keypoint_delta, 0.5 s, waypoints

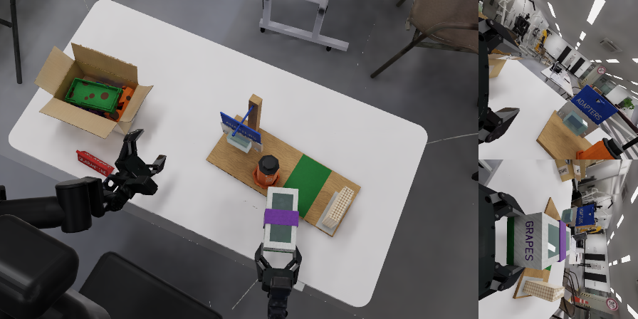R 106 1258 159, 7 28 96, 100 0 -7, 81. L -236 1192 437, 48 20 85, 49 75 -45, 96. Camera 1340, 0 95 31, 100 0 0

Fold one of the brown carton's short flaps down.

R505517558617499498527500466 L513463549477520510426553512
